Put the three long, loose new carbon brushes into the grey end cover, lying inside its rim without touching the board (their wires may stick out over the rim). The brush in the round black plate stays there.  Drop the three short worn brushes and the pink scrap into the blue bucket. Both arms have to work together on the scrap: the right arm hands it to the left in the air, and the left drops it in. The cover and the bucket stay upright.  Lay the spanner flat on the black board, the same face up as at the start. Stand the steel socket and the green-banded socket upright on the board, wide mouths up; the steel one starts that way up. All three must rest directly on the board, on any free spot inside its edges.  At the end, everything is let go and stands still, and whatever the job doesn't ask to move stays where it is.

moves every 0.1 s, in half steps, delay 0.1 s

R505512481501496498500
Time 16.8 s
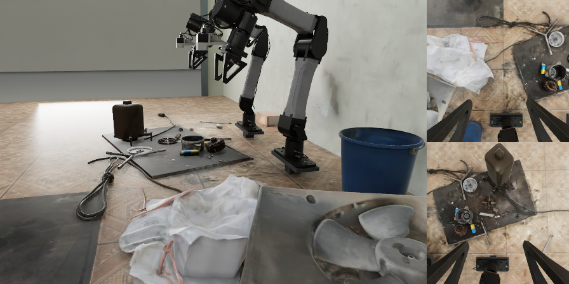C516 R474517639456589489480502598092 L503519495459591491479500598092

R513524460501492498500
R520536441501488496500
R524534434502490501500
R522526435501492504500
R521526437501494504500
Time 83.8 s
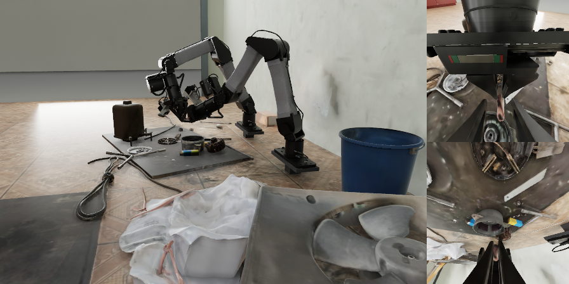C516 R467571599529593478560500580009 L469568596430546554561499579042

R503498497 L507504496
L507504496
L507504496
L507504496
L505502495
L502496499
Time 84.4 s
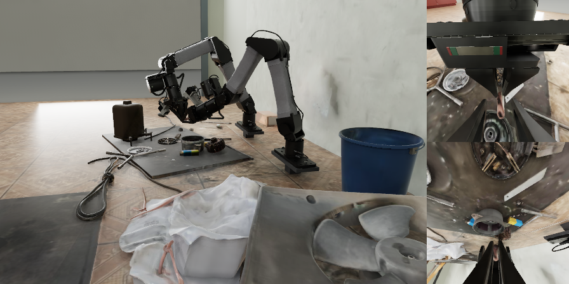C516 R467571599530593478560500580009 L469569595430546555561499579042

L500494500
L500496500
hold
hold
hold
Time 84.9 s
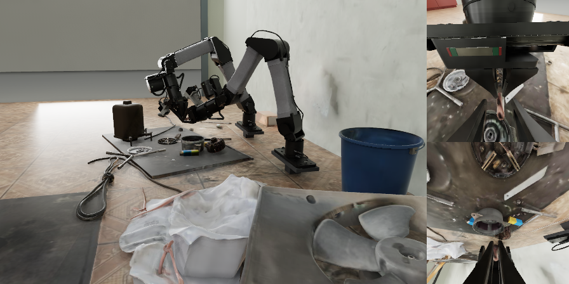C516 R467571598530593478560499580009 L469569595429545555561499579042

hold
L505498497
L505496495
L505494497499500502460
L502488499499500502460
L500486500501500502480
L498486499499498502492
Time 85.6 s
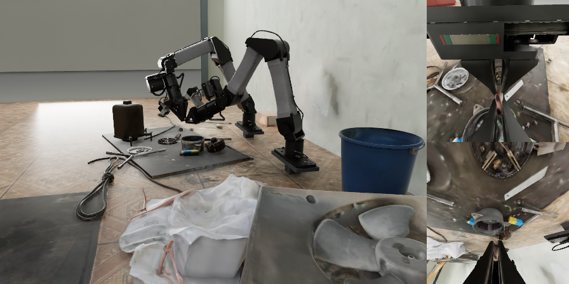C516 R467571598530593478560500580009 L470570595430546555562499579008

L498486499499498502492
L498486499499500502492
L498486499
L498486499
L498486499
L498486499
L498486499
L498486499
L498486499
L498486499
L498488499
R497502503 L498488501
R497502503 L496488501
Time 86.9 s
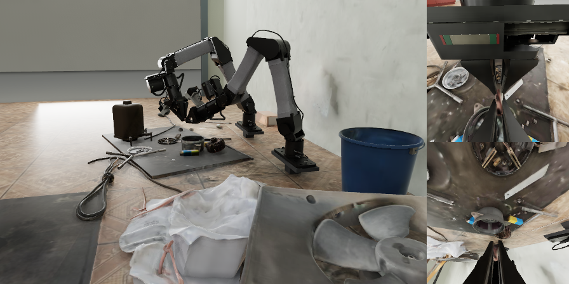C516 R467571598531592478560500580009 L471570594430547555562499579008

R497502503 L496488501
R497502503 L495488503
R497502503 L495488503
R497502503 L495488503
R497502503501500502527 L495488503
R497502503499502502527 L496488501
R497502503499500502520 L496490501
L496494501
L497498503
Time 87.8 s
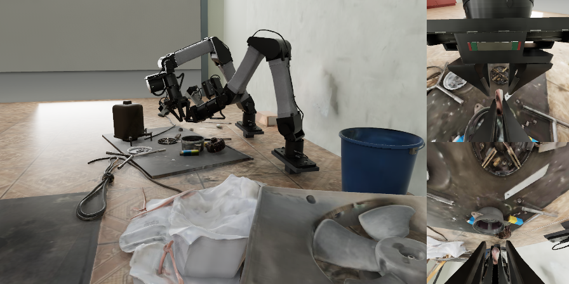C516 R468571598531592478560500580035 L471569594430546555561499579008

L497498503
L497498503
L497498503
R482510512 L513488491
R466518526 L529480479
R456524548501496502500 L548472461499498502492
R451524565503490505500 L563484445497496497492
R468516578506480510500 L567502431491492489492
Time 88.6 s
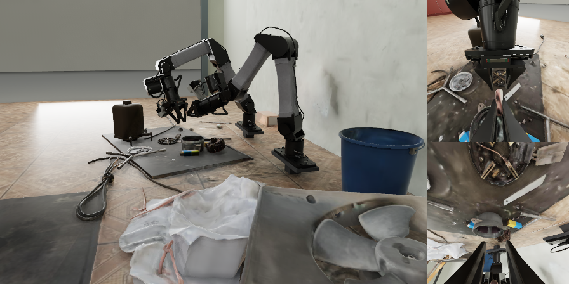C516 R464574602531592478560499580035 L474560592428541556561499579008

R483508585505472512500 L560514423488488484492
R497504586507466512500 L552522415485480479492
R508502591507464512500 L550532408482476476492
R509496594506462516507 L546542401479470469492
R504484592504460522507 L543550396480468468492
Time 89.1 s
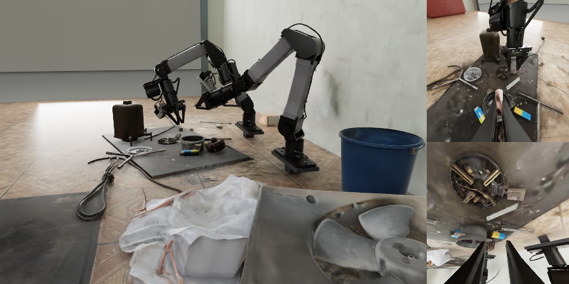C516 R463579618533593485548497588036 L483552579425542551557500582008

R497478593503460528500 L540554391481464464492
R495480592505460528500 L541556389480464461492
R497484593505460528500 L543556389480464461492
R495488592505458528500 L544548394481464462492
R494488592503458528500 L541538397485464465492
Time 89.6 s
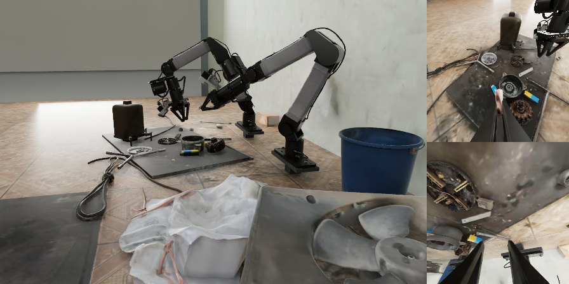C516 R466579636528596493529499596041 L489552561424556533540500591008

R492488591503458528500 L538526399487464465492
R492488591503458528500 L538518400488464468492
R494488592503458528500 L540516401488466468492
R494488592503458528500 L542516401491466466492
R492488591505458528500 L543516402491466466492
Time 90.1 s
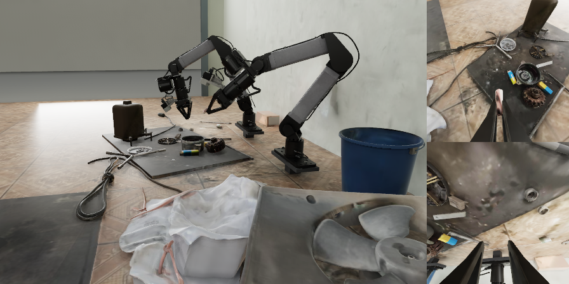C516 R468579653520598496509502600041 L494551542428568515521501598008

R492490591505458528500 L544516406493468465492
R490494590505456528500 L547516411495470465492
R490502590503458528500 L548516416497472466492
R488510588503458528500 L549514420497476466492
R487524577503462526500 L548514424499478465492
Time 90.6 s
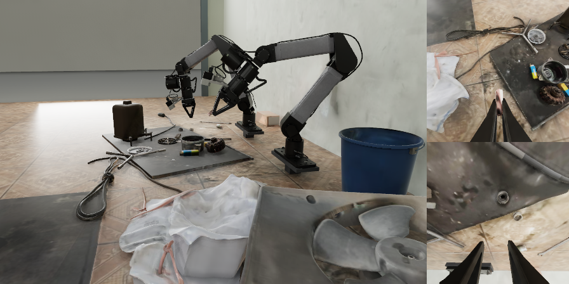C516 R471582670512599497488504599041 L499549522437577496496502600008

R485536569503464526500 L548512424501480465492
R481554547504472522500 L545516427504480464492
R477570531503480519500 L546520430504482462492
R475554516502486515500 L545520434506482462492
R476534512503492513500 L545518434508482463492
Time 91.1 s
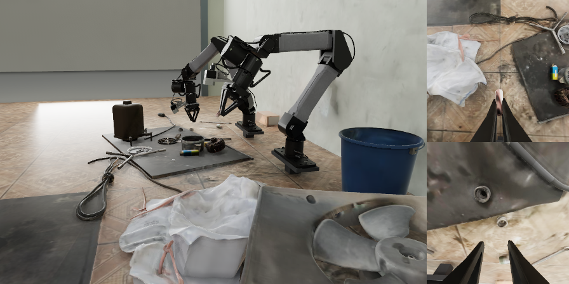C516 R473591680506600499473503596041 L506546503449585484476504597008

R474510512503496513500 L549516435510482465492
R479502509503498513500 L550516437511482468492
R484502506501500511500 L558516441512480470492
R486502506500500508500 L559514444512480472492
R486502505500500508500 L562514449513480475492
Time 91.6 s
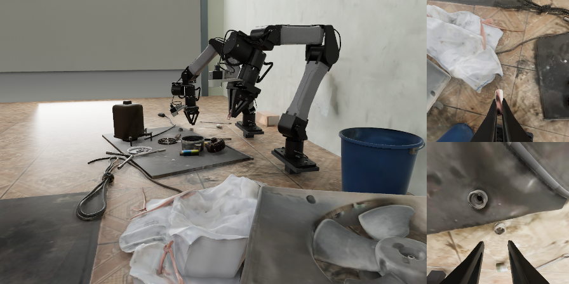C516 R471593681504600500470501595041 L514544486464590477458507590008

R486502505500500508500 L563514451513480475492
R488502505500500508500 L568516455513478477492
R486502505500500508500 L570516457514478479492
R488502505500500508500 L575514460511478482492
R486502505500500508500 L577512463511478484492
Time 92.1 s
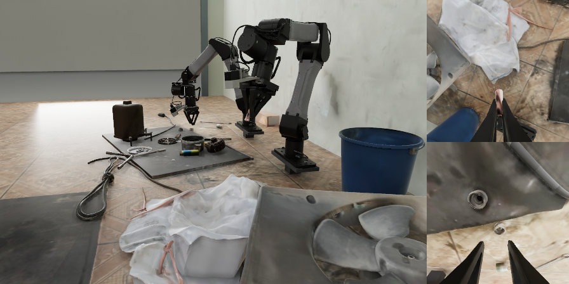C516 R471593681504600500470501595041 L526542472475593471441509580008

R486502505500500508500 L577512467510478486492
R486502505500500508500 L579512470509478488492
R486502505500500508500 L580512474509478490492
R488502505500500508500 L579512476509480490492
R489502503500500508500 L579510482507480491492
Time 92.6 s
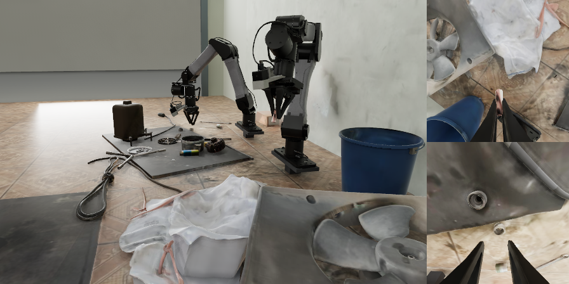C516 R471593681503600500470501595041 L542541462485593466426512566008

R494502500 L580510487507478491492
R494500498 L581510491508478492492
R495500496 L582510496508478494492
R494498498 L585510501508476494492
R494498498 L583510506508476494492
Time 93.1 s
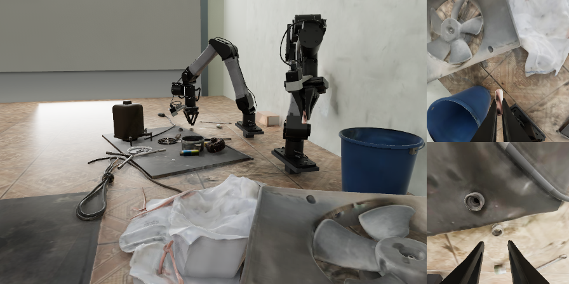C516 R470594682502600501470500595041 L560540457496593463415516550008

R495498496 L582512512508478494492
R495498496 L581514516510478494492
R497498497 L582516520510478494492
R495498496 L581518522512478495492
R497498497 L580520526511480497492
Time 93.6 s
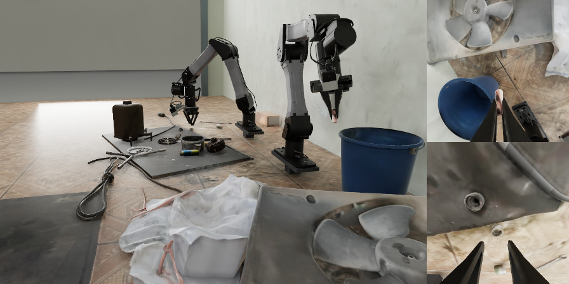C516 R470594682502600501470500595041 L579539457507592462407519531008

R495498496 L580522526511480497492
R494498498 L549522520511488499492
R494498498 L541524516510492501492
R495498496 L539524511510492501492
R494498498 L547524511510488501492
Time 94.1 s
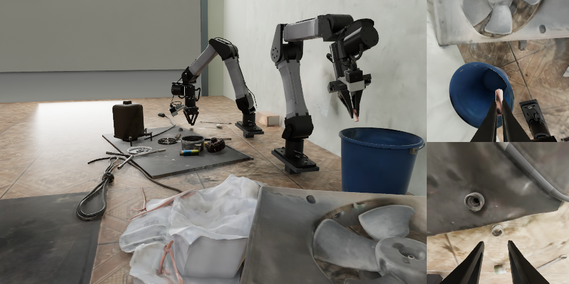C516 R470594682502600501470500595041 L593539461515592465404522517008

R495498496 L530524504510492503492
R495498496 L525524499510496503492
R495498496 L524522496508496502492
R494498498 L528520497508494502492
R496498499 L526518497506496502492
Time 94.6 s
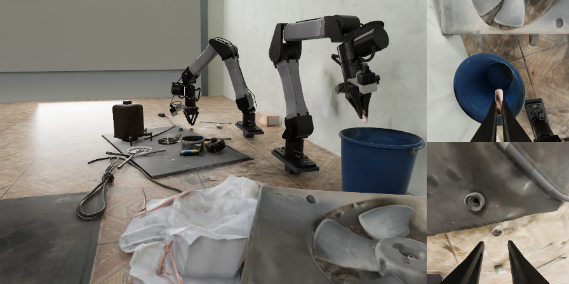C516 R470594682502600501470500595041 L600541464518593468403522510008

R496498499 L522518494506496502492
L521516493506496502492
L521516493506496502492
L522514494506496502492
L519514493
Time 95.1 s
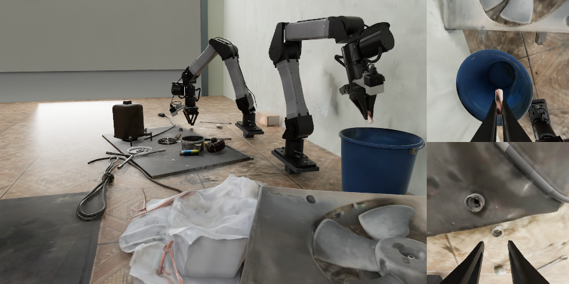C516 R470594682501600500470500595041 L604541464520593469403523507008

R498498499 L513514491
L507514491
R498496499 L505514491
R498496501 L505514491
R498494501 L505514491
R498494501 L505514491
R498496501 L505514491
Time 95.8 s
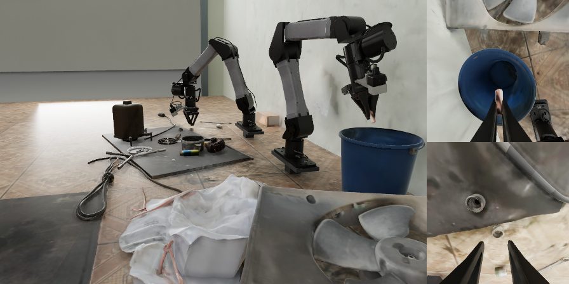C516 R470594681500600500470500595041 L605541464520593470403523506008

R498496501 L504512493
R498496501 L503508497
R498496501
R498496501
R498496499
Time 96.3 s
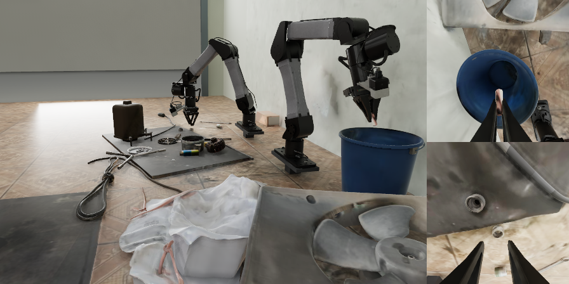C516 R470594681500600500470500595041 L606543463519594471403522506008

R498496501
R498496501 L499502502500500500522
R498496501 L499502502500500500522
R498496501 L499502502500500500517
R498496501
R498496499
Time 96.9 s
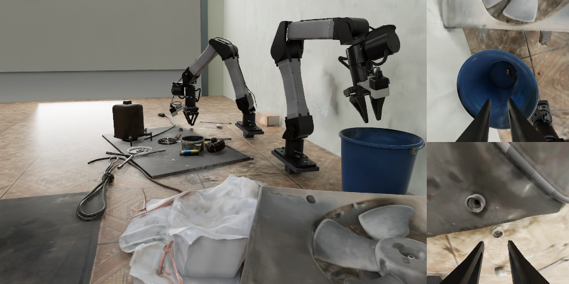C516 R470594681500600500470500595041 L606543463519594471403522506029

R498496501
R498496501
R498496501
R498496501
R498496501
R498496499
R498496501
R498496501
R498496501
R498496499
R498496501
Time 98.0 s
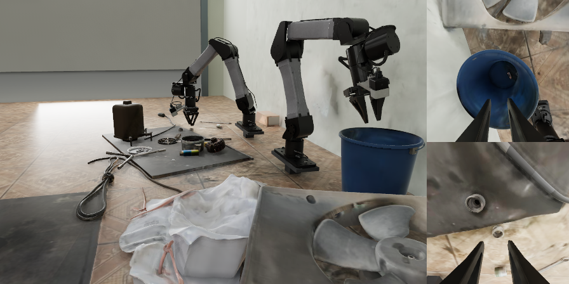C516 R470594681500600500470500595041 L606543463519594471403522506029

R498496501
R498496501
R498496501
R501508504500488500500
R502520507500478500500
R502522507500478500500
R503530503498486499500
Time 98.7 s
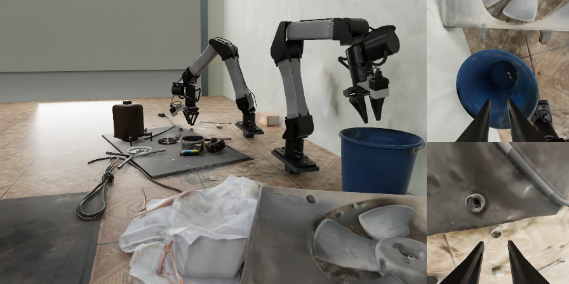C516 R469594682499600500465499594041 L606543464519594471403522506029

R507536498499492498500
R510540494497496495500
R512544493496498493500
R512546495496498493500
R512548493496498493500
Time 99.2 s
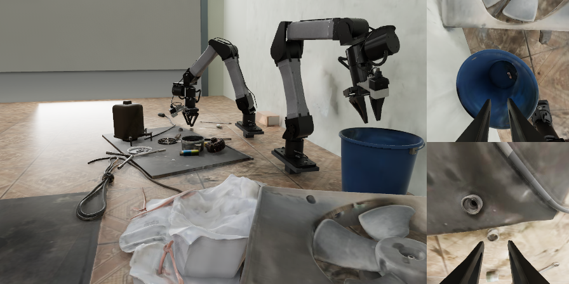C516 R468596683497600501461497592041 L606543464519594471403522506029

R515546492496500493500
R514538494496500493500
R512534493496500493500
R512530493496500493500
R515530492496500493500
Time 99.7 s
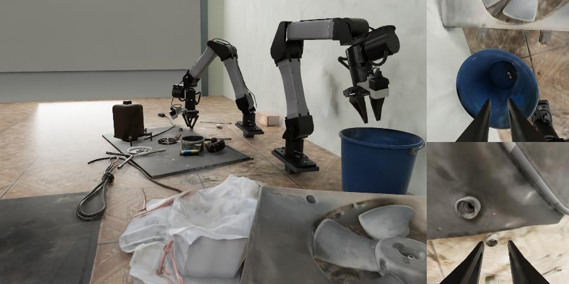C516 R468599683497600502460497592041 L606543464519594471403522506029

R515530492496500493500
R515530492496500493500
R515528492494500492500
R517528492494500490500
R515528492494500490500
R515528492494500490500
R515528492496500493500
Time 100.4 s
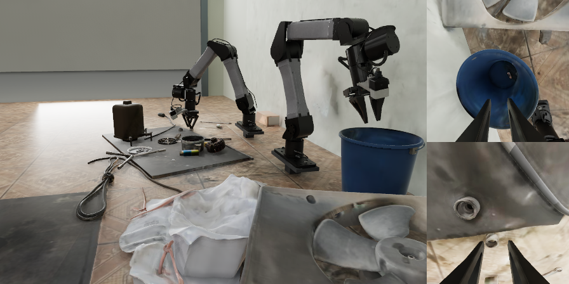C516 R468599683496600502460497592041 L606543464519594471403522506029

R515526492496500493500
R515526492496500493500
R515526492496500493500
R515526492496500493500
R515526492496500493500
R515526492496500493500
R515526492496500493500
R515524492496500493500
R510516494497500495500
R505506497
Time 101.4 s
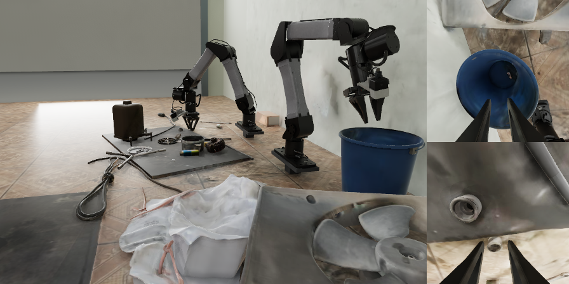C516 R470602682499600500460500592041 L606543464519594471403522506029

hold
hold
R500502500499500498460
R500502500499500498460
R500500500499500498477
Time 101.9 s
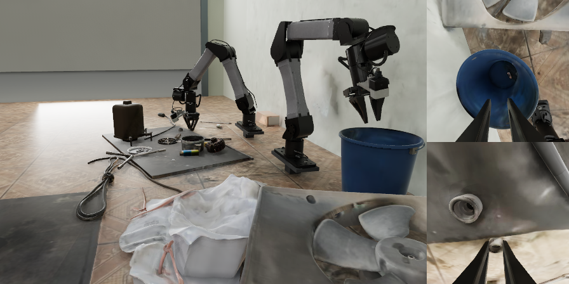C516 R470602682499600500460500592023 L606543464519594471403522506029

R500500500499500498477
R500500500499500498477
R500480500
R500460500
R500434500
R500408500
R492392492501508502490
R486382482501516502490
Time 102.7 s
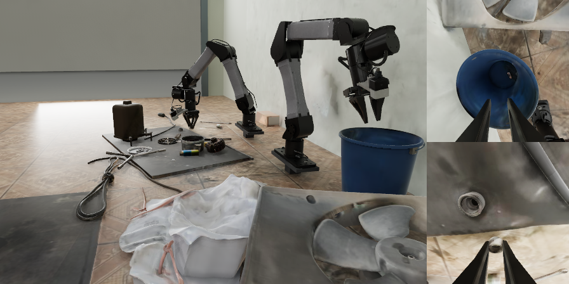C516 R470597682501600499460502592024 L606543464519594471403522506029

R476402460501532502490
R471424440500544500490
R469448425499554498490
R468456427499560498490
R462462434500566500490
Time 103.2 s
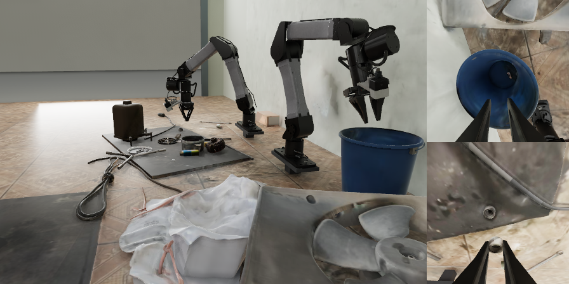C516 R464586674500600500477501597024 L606543464519594471403522506029

R462470436500568500490
R462480436501568498490
R462488434499568496490
R462496434499568496490
R462500436499570496490
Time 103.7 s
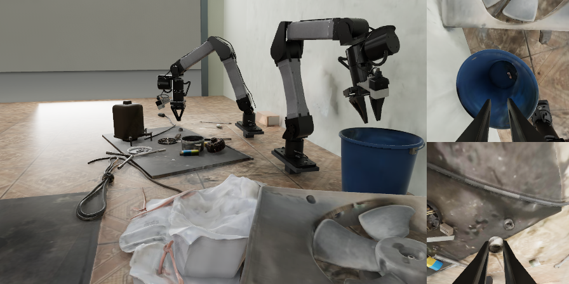C516 R455584661499600500511500599024 L606543464519594471403522506029

R466518443499564498490
R471530453501556498490
R480526468501542498490
R478528483501530502490
R479526494502518507490
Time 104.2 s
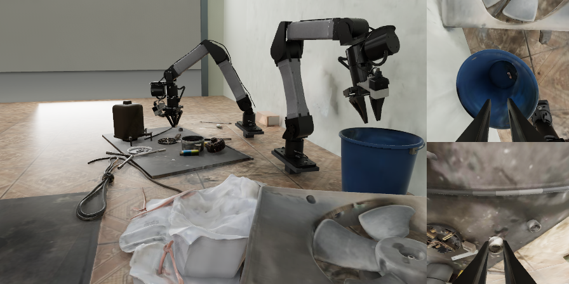C516 R451590651504600499540500592024 L606543464519594471403522506029

R480526499502512509490
R486528498502508507490
R492524498503506503490
R492522498
R494518498
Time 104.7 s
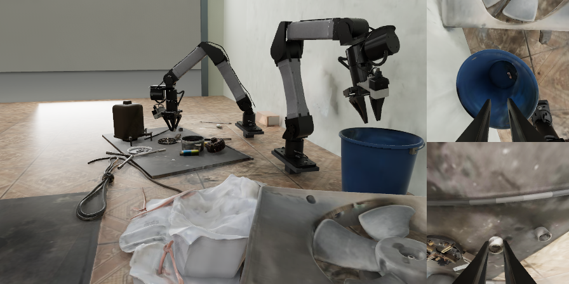C516 R449595651501600499545501589024 L606543464519594471403522506029

R496520499
R499522498
R497522497
R497518497
R497510497
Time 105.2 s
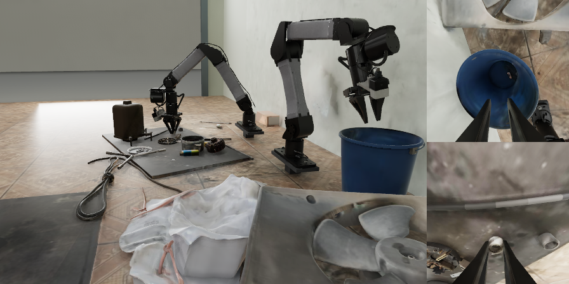C516 R449598651501600499545501589024 L606543464519594471403522506029

R497506497
R499504498
R499504498
R501504498
R501506498
R501504498
R501504498
R501506498
R501504498
R501504498
R501504498
R501506498
R501504498502502501521
R501504498502502501521
R501504498502502501517
hold
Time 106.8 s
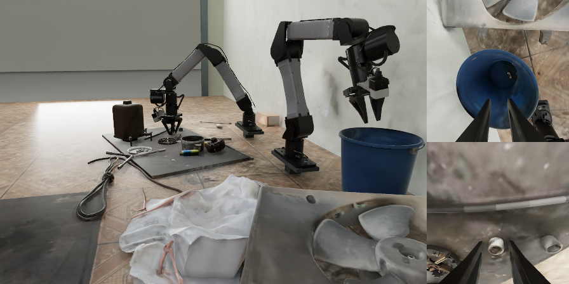C516 R448599651500600499545501589043 L606543464519594471403522506029

hold
hold
R501480498
R501456498
R500428500
R500402500
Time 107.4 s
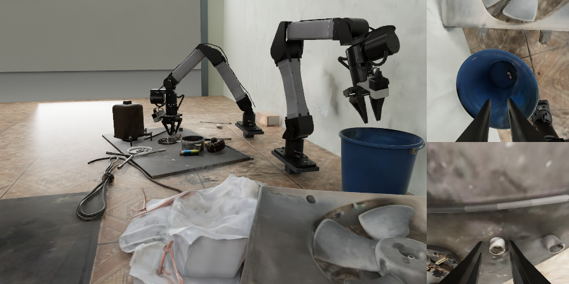C516 R449599650501600499546501589043 L606543464519594471403522506029

R506384510502504501500
R518374517500506500500
R545392533499512498500
R563412544496516493500
R578436557494522490500
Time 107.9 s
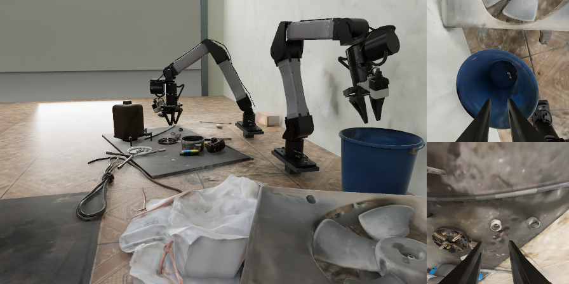C516 R449587651501600499547501588043 L606543464519594471403522506029

R588456557494524486500
R594468549492522485500
R589468545491520487500
R585468546491520489500
R583466546490518491500
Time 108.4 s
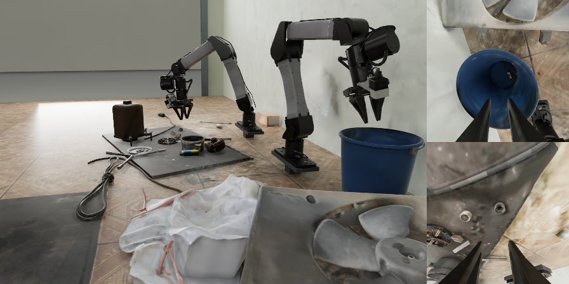C516 R464583665508600495563499578043 L606543464519594471403522506029

R583468546490518491500
R586470542490516491500
R584470542488516492500
R584470540488514492500
R584470540488514492500
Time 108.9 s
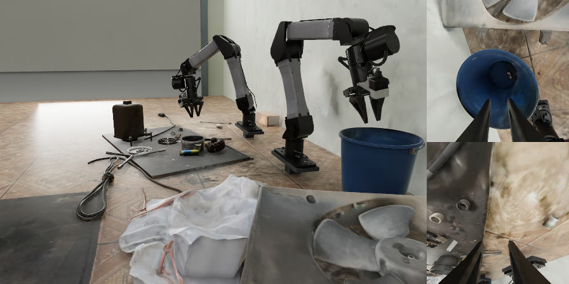C516 R477582676512599489575499566043 L606543464519594471403522506029

R586470536488514492500
R586470534486514492500
R584470533486514492500
R584470533485514494500
R583472531483512493500
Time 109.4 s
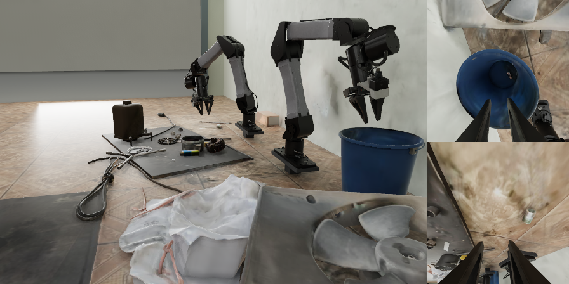C516 R491582688513597481584499554043 L606543464519594471403522506029

R583478531483512493500
R579484530483512493500
R556484515485506494500
R544500512485502494500
R537508510487500494500
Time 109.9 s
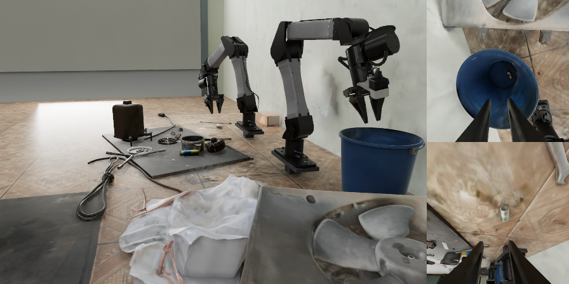C516 R504582696512596474591500542043 L606543464519594471403522506029

R536512512489500495500
R528516510493500496500
R517516505
R508518502
R509518498
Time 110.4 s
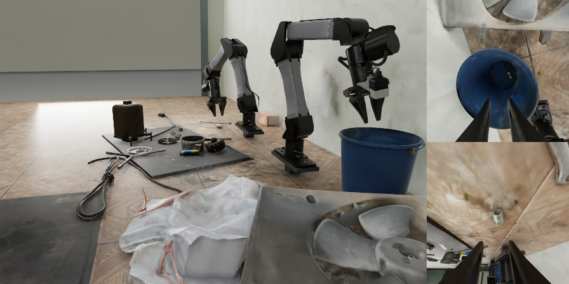C516 R508586698513594470592500539043 L606543464519594471403522506029

R509518496
R511516497
R511516497
R509514498
R509508498
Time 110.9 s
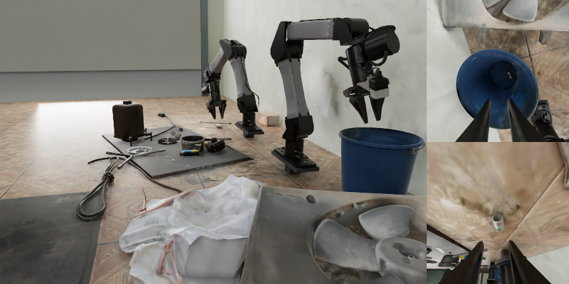C516 R508590698513594470592500540043 L606543464519594471403522506029

R511502499
R511500497
R512498495497496497500
R512498495497496497500
R512498493495496496500
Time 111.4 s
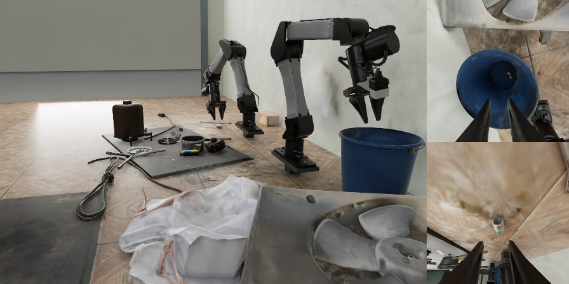C516 R507591698512595470592500540043 L606543464519594471403522506029

R512498493495496496500
R512496493495496496500
R512496493495496496500
R512496495495496496500
R512496493495496496500
R512496495497496497500
R512494495497496497500
R512494495497496497500
R512506495497488497500
R512518495497480497500
R512530495497472497500
R513534497497470495500
R510524501499474496500
R508518502499482498500
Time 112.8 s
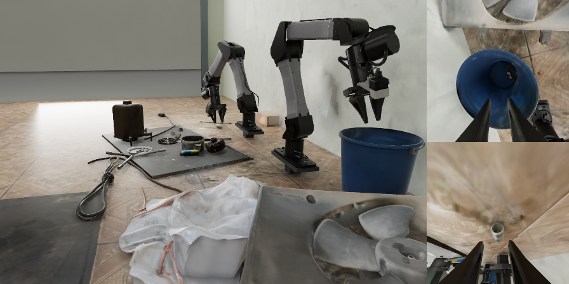C516 R508595698514594470589501546043 L606543464519594471403522506029

R510516503499488498500
R513516499499490496500
R513518497499492496500
R513516497499492496500
R511516499499492496500
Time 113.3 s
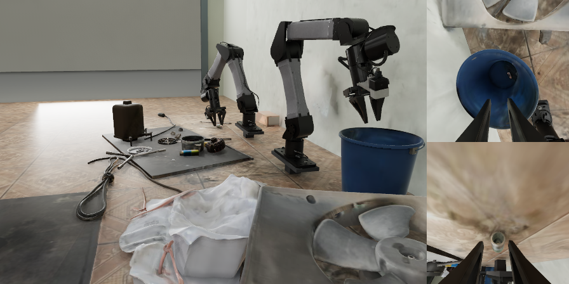C516 R507600698515594471586502551043 L606543464519594471403522506029

R511512499497494495500
R513508497497494495500
R513502497497494495500
R511498497499494496500
R513498497497494495500
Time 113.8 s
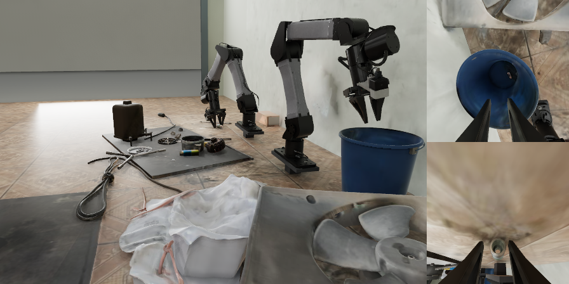C516 R507602698515595471586502551043 L606543464519594471403522506029

R514496495497494495500
R514496495497494495500
R514496495497494495500
R514496495497494495500
R514496495497494495500
R514496495497494495500
R514496495497494495500
R512496495498494493500
R510496494497496495500
